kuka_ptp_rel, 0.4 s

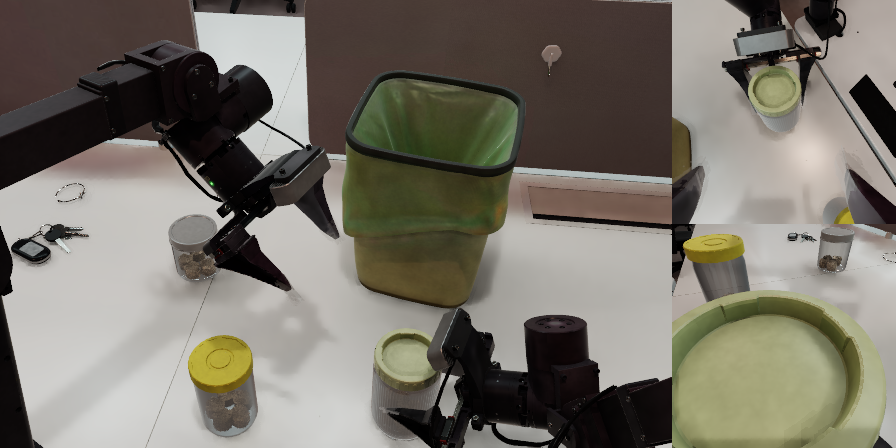R joints 19 73 10 32 -48 -25, 207 -94 74, 28 89 -36, 95 -31 -3, 79. L joints -28 99 97 -78 45 84, 247 30 236, -26 -69 -68, -91 42 -7, 88. Camera -249 -62 701, 76 9 -64, 12 -99 0

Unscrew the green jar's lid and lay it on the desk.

R: PTP_REL {A1 0.17, A2 -5.49, A3 5.12, A4 -13.22, A5 -3.54, A6 -4.77}
R: GRIP(55.5)
L: PTP_REL {A1 -3.64, A2 4.34, A3 4.25, A4 -4.18, A5 1.45, A6 5.52}
